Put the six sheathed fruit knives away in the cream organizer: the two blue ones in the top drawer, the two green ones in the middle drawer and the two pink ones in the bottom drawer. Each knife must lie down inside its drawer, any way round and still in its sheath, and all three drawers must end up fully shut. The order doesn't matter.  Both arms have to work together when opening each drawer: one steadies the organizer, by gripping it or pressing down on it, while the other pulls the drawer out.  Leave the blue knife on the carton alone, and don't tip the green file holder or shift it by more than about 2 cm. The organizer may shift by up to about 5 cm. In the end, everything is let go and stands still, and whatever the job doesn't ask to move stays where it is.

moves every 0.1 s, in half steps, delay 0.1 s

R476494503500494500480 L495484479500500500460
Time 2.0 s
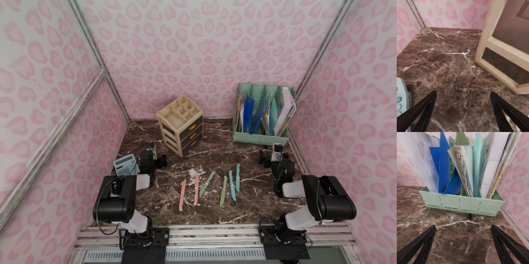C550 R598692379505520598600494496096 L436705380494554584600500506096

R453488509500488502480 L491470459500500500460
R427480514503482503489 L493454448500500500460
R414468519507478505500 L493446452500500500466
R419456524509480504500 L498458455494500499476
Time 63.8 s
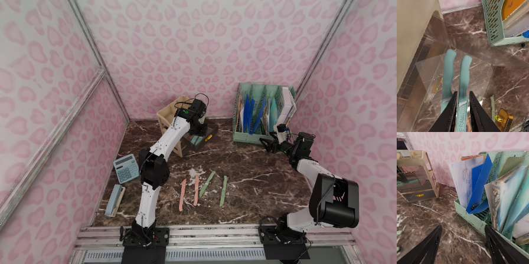C550 R588673389447527580583502555075 L503675396528589535592485465023

L500474500506500499500
L500450500513498495500
L500422502523496493500
L500398502532494489500
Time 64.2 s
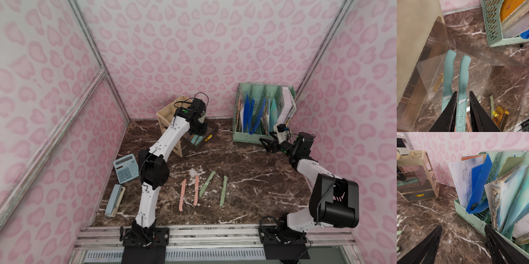C550 R588673389447527580583502555075 L503672396529589536592485465023

L501402504532496489500
L495406505535490490500
L492418508532486495500
L494446508524486499500
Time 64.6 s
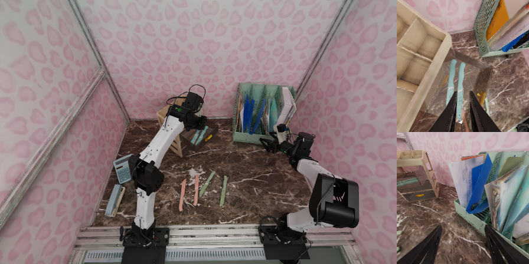C550 R588673389447527580583502555075 L502656395533580550592484465023

L479452505521474503500
L462454502518464506500
R476498495500498502500 L437456502517454511500
R453496490503494503500 L418456502515450513500
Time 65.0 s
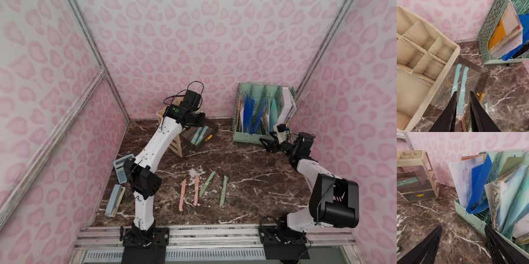C550 R588673389447527580583502555075 L498648395526575561596488475023

R459498489 L433468501513460511500
R441492484505494503500 L429472502510462510500
R433482484509496504500 L425474504510462510500
R422478483511496504500 L417476506508462510500
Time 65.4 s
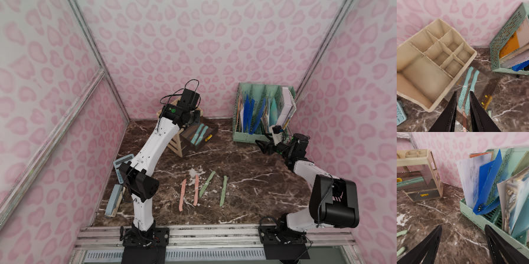C550 R579675387442527577581503559075 L489643395509573568600493494023

R418478483512496506500 L418478508508464510500
R423478486512498506500 L424478509510468510500
R421478485512498508500 L430478507510470510500
R449478491510500506500 L450482505508478508500
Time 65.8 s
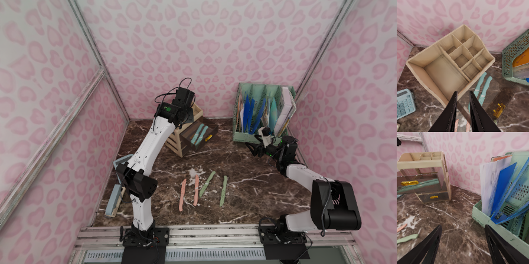C550 R564674384437524574577503564075 L478641397496571570600497509023

R449476491512500506500 L461498511506484507500
R443474490512500508500 L471512519503488505500
R420478483512498508500 L471524525503488503500
R444480486510498506500 L479524523503490503500
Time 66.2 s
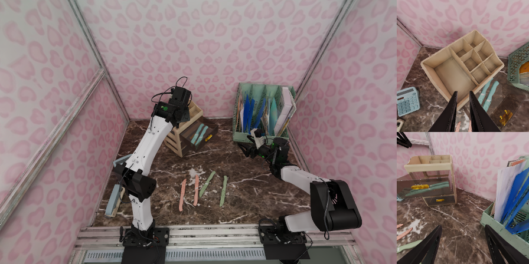C550 R555673382435521573575503566075 L474641397491570571599498514023

R449480491510500506500 L484534530501494504500
R445484492510502508500 L490538537
R425486486510498508500 L492550545500496502500
R442494488506498507500 L496548538
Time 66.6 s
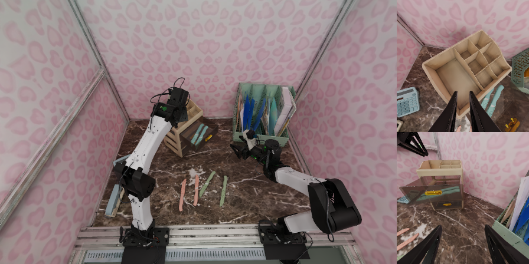C550 R544671379431516571572501570075 L471644400489570570598498518023

R449496493506502507500 L500548539492500502500
R443492494506502507500 L502554538486502501500
R424492490508498508500 L501560541482502500500
R412490493508496508500 L498564529480502500500
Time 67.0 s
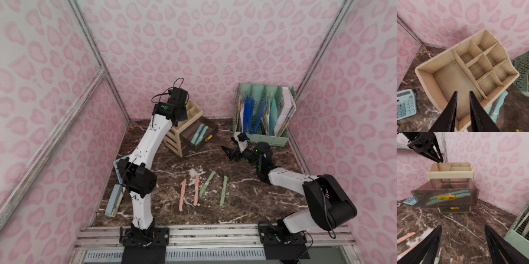C550 R533671376428514568569501573075 L470648405489572569598497519023

R417482504510500510500 L500564518478502501500
R439470514510502510500 L502554510480502502500
R451470529510506510500 L504550507484502502500
R456474543508506508500 L500552502486500503500
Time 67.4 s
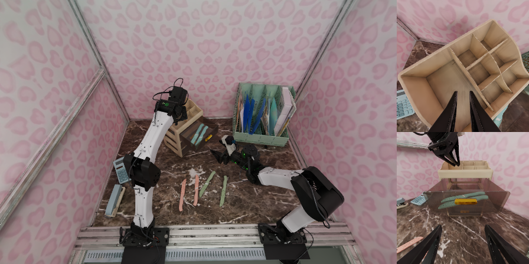C550 R520672375425512565565501576075 L470654408490577563598497518023

R453484547506506507500 L498554502490500502500
R454492543505504505500 L499558504491500504500
R461494537505504505500 L499552506
R465496535503504505500 L500532510
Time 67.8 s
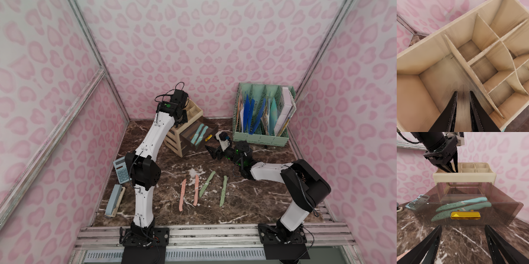C550 R513673381425511566566500575075 L470660407490581558598500518023

R455496545503504505500 L500528510
R440494554503502505500 L499530506
R430494563503502505500 L499530506
R430496563503504503500 L497530503
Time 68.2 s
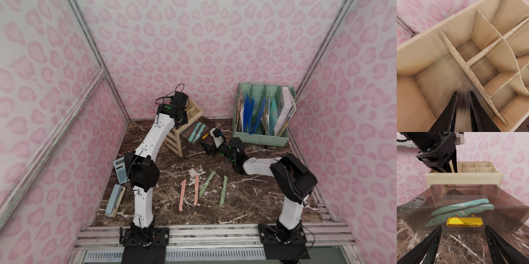C550 R506674388425509566566500575075 L470661408491579560598498518023

R432496562 L496532501
R432496562 L496532501
R442496552 L496532501495500503500
R454498541 L496532501495500503500
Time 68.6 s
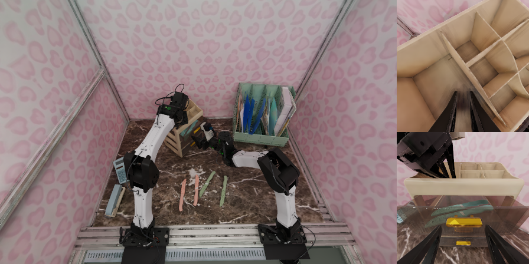C550 R495674398425508566566500575075 L470661408491578561598497518023

R465500528 L498532498493500504500
R471500525 L495530497493500504500
R475500518 L497530497491500504500
R480500513 L497530497491500504500
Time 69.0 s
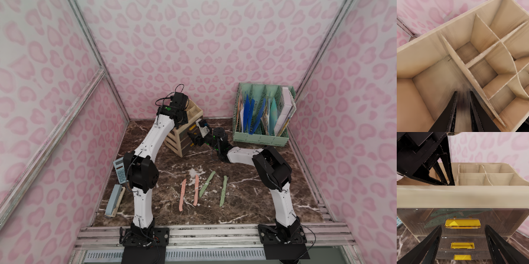C550 R490673403426508566567500575075 L470661408491578563598497518023

R485500507 L497530495491500504500
R489500507 L499530494491500504500
R489500505 L499530494491500504500
R489500505 L499530494491500504500
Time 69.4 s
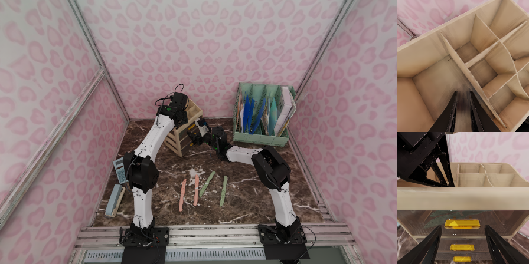C550 R490673404426508566567500575075 L470661409491577563598497519023

R503500493 L499528494491500504500
R516500480 L500528492490500502500
R531504466 L500528492488502503500
R543504455498500500500 L500528492488502503500
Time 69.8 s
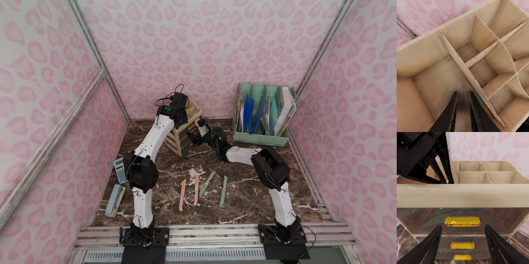C550 R490676403426510567567500574075 L470661409490577563598497519023

R537496465497500497500 L500528492488502503500
R526492478497500495500 L501526494490502502500
R516506490493500489500 L501526494490502502500
R513534493486500485500 L501528494490500502500
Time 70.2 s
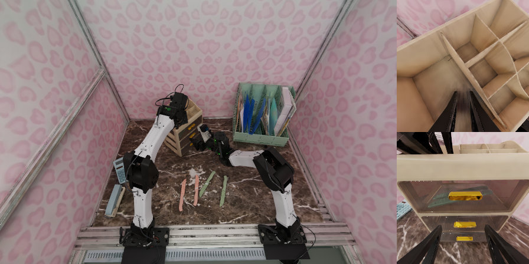C550 R494681399427516566567501574075 L470661409490577563598497519023

R511538493486500485500 L501528494490500502500
R503526503491500488500 L501528494490500502500
R494516512496500491500 L500528492490502502500
R490508519498500492500 L500528492490502502500
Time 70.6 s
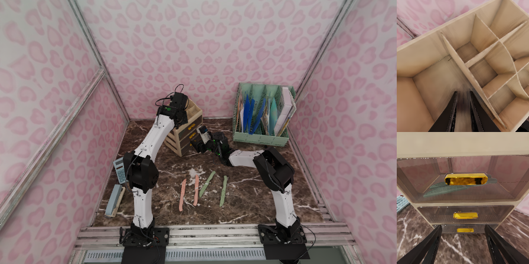C550 R494686398428525565567502574075 L470661409490577563598497519023

R493512514498500492500 L500528492488502503500
R494516510497500495500 L500528492488500503500
R494514508 L500528492488500503500
R490510510 L501526494490500502500
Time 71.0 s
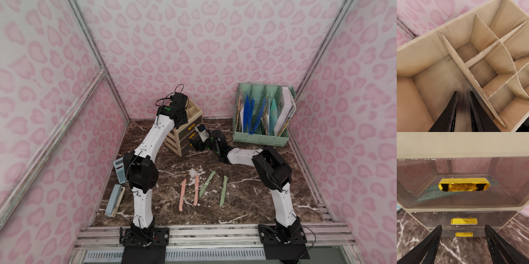C550 R492687401428527564567502574075 L470661409490577563598497519023

R488506511 L501526494490500502500
R486504511 L503528493490502502500
R489506507 L503528493490502502500
R494506501 L503526493490502502500
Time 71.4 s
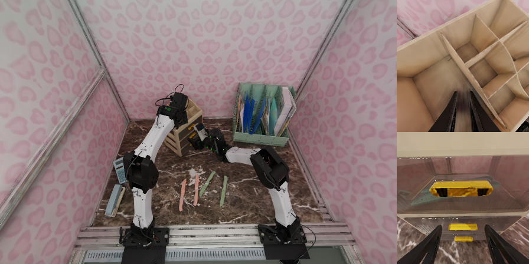C550 R490687403429527565567502574075 L470661409490577563598497519023

R498508498 L500528492488502503500
R500506498 L500528492488500503500
R498506498 L500528492490500502500
R498504498 L501526494490500502500
R500504498 L503528493490502502500
L501528494490502502500
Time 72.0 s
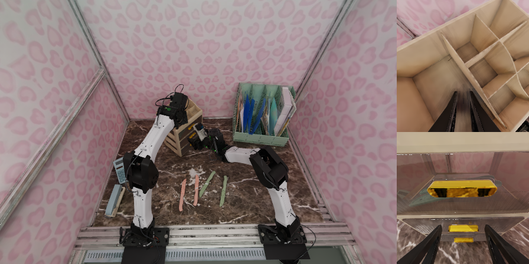C550 R490688403429528564567502574075 L470661409490577563598497519023

L501528494490500502500
L500528492488500503500
R497502503 L500528492488500503500
R495500505 L500528492490500502500
R495500505 L503526493490500502500
R497498503 L503528493490500502500
L501528494490500502500
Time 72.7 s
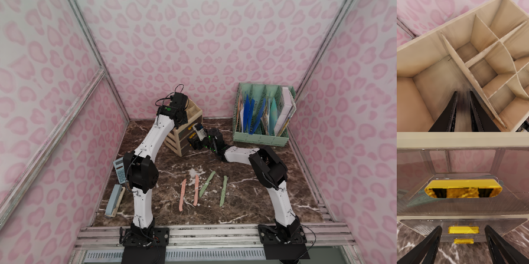C550 R490688403429528564567501574075 L470661409490577563598497519023

L503528493490502502500
L501528494490502502500
L500528492488500503500
L500528492488500503500
L500528492488500503500
L503526493490502502500
R500498500500500500460 L503528493490500502500
R500498500500500500460 L503528493490500502500
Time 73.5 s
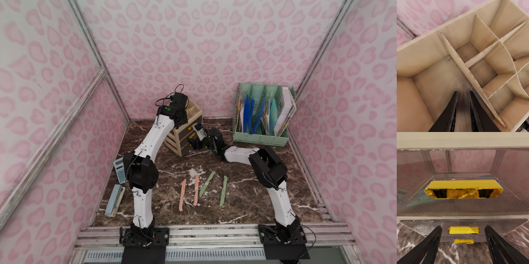C550 R489688403429528564567501574067 L470661409490577563598497519023

R500498502502500500460 L503528493490500502500
R500498500500500500460 L503526493490502502500
R500498500500500500460 L503526493490502502500
R500498500500500500460 L503526493490502502500
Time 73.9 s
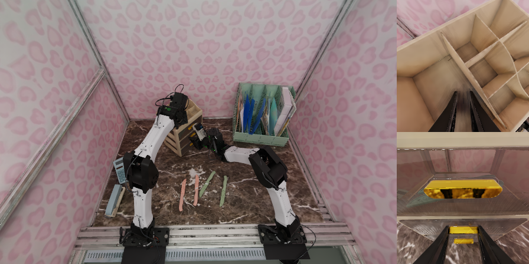C550 R490688403429529564567501574049 L470661409490577563598498519023

L503526493490500502500
L503526493490500502500
R503498497 L501526494490500502500
R506498492 L503526493490502502500
R523498476 L503526493490502502500
R542500460 L503526493490502500500
R563500441 L503526493490500502500
R571498433 L501526494490500502500
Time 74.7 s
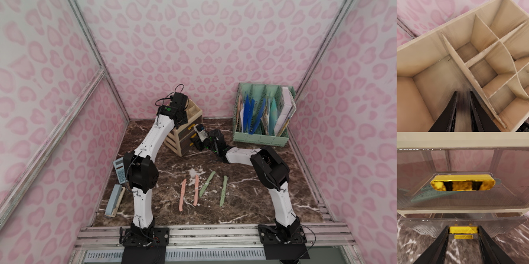C550 R492688401429528565568501574049 L470661409490577563598498519023

R570498437 L501526494490500502500
R551498454 L501526494490500502500
R544498459 L501526494490500502500
R541496462 L501526494490500502500
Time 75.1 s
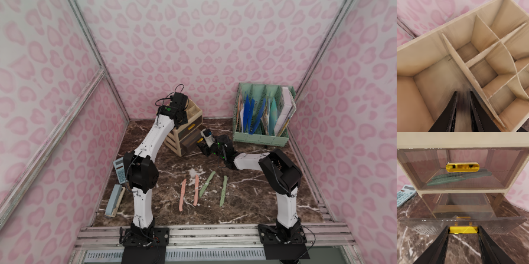C550 R501688393430528565568501573049 L470661409490577563598498519023

R542496460 L503526493490502502500
R539496465 L503526493490502502500
R534496468 L503526493490500502500
R528496471 L501526494490500502500
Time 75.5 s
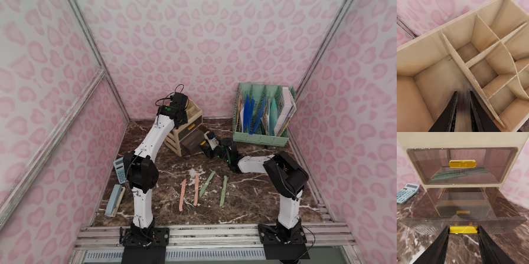C550 R505688389430528565568501573049 L470661409489577563598498519023

R526496472 L501526494490500502500
R527496474 L503526493490502500500
R527496474 L503526493490502500500
R525496474 L501526494490500502500
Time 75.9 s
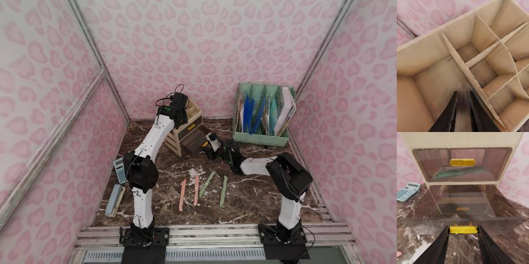C550 R508688386430528565568501573049 L470661409489577563598498519023

R519496477 L501526494490500502500
R514496480 L501526494490500502500
R513494483 L501526494490500502500
R513496485 L503526493490502502500
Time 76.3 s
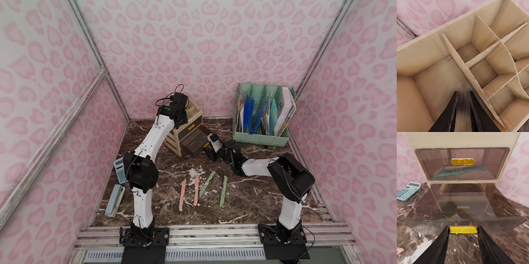C550 R509688385430528565568501573049 L470661409489577563598498519023

R513496485 L503526493490502500500
R513496483 L503526493490500500500
R509494486 L501526494490500502500
R504496491 L501526494490500502500
R499496496 L501526494490502502500
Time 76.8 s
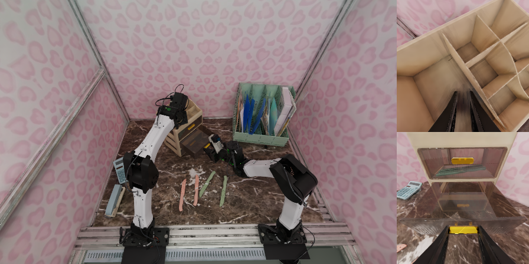C550 R510688384430529565568501573049 L470661409489577563598498519023

R497494497 L503526493490502502500
R497496497 L503526493490500502500
R497496497 L501526494490500502500
R497496497502496502528 L501526494490500502500
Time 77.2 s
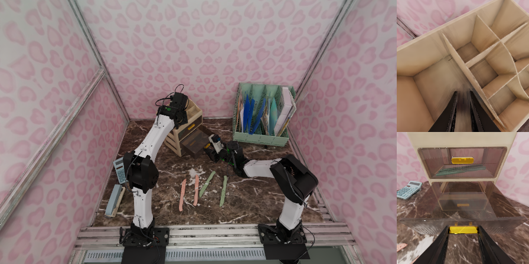C550 R511688384430529565568501573049 L470661409489577563598498519023

R498494498502498502528 L503526493490502502500
R498496498502498502525 L503526493490502500500
R501500506 L503526493490502500500
R504506507 L501526494490500502500
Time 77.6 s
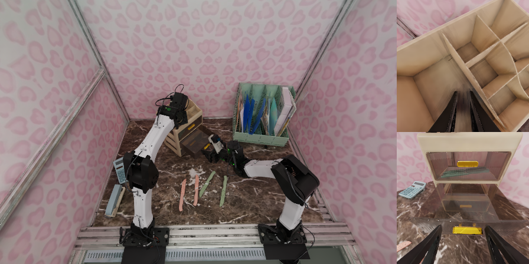C550 R510687382427528563565501576075 L470661409489577563598498519023

R506506507 L503526493490500502500
R506506509 L501526494490500502500
R523500491 L499498496494502501500
R539496473 L497470497498502502500
R558492458 L497442488503502503500
R571472462 L499416476509502504500
